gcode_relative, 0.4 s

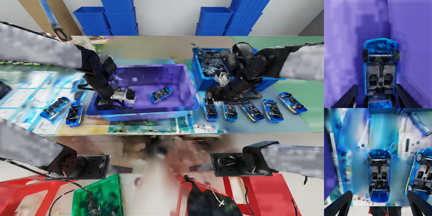R 246 -257 92, 25 -1 -97, -3 -100 0, 92. L 243 196 48, -14 -24 -96, -99 9 12, 61. Camera -23 -1 458, 55 -1 -84, -2 -100 1

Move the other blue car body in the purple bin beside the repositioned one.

T2 G91 G1 X2.4 Y-3.8 Z43.3 A0.0 B0.2 C0.9 S60.8
